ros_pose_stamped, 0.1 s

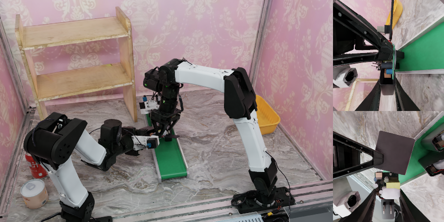R 251 -3 149, -19 21 -96, 65 -71 -28, 48. L 280 58 125, 62 -74 -24, -41 -5 -91, 28. Camera -587 152 852, 80 -16 -58, -20 -98 0
right_pose: {position: {x: 0.2512, y: -0.0033, z: 0.1489}, orientation: {x: -0.923, y: -0.359, z: 0.050, w: 0.131}}
right_gripper: {position: 0.0484}
left_pose: {position: {x: 0.2799, y: 0.0582, z: 0.1250}, orientation: {x: -0.396, y: 0.682, z: -0.606, w: 0.106}}
left_gripper: {position: 0.0279}

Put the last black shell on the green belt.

right_pose: {position: {x: 0.2567, y: 0.0006, z: 0.1485}, orientation: {x: -0.925, y: -0.354, z: 0.052, w: 0.128}}
right_gripper: {position: 0.0423}
left_pose: {position: {x: 0.2799, y: 0.0582, z: 0.1249}, orientation: {x: -0.396, y: 0.682, z: -0.606, w: 0.106}}
left_gripper: {position: 0.0215}
